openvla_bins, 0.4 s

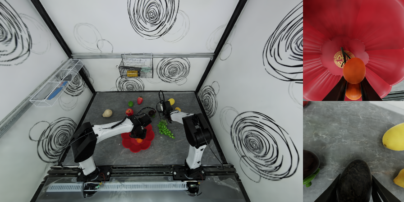R 111 112 911, -11 7 99, 95 -30 13, 60. L -83 270 752, 6 60 80, 99 8 -13, 25. Camera 799, 0 -64 -77

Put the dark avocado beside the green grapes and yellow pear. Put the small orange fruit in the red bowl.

128 122 111 129 128 128 213 128 128 127 128 127 129 156
